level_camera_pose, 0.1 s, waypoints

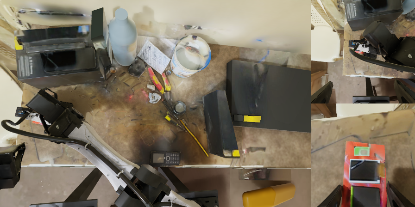R -270 687 41, -51 86 7, 13 -1 99, 67. L -266 399 -41, -2 88 47, 100 1 0, 92. Camera 701, 14 98 14, 99 -14 0
R433672260449586507513499599067 L433600240498588547600501500092

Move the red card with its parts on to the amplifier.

R433670260454589505514502599065
